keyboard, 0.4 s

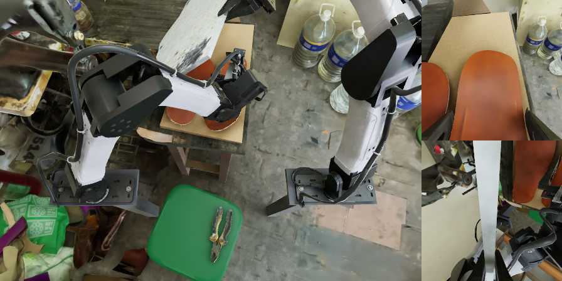R 25 435 435, -72 68 -16, 69 65 -32, 9. L 56 701 444, 9 60 79, 98 7 -17, 82. Camera 716, -1 94 34, 100 1 0

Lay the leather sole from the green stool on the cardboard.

R> x9 L> x40
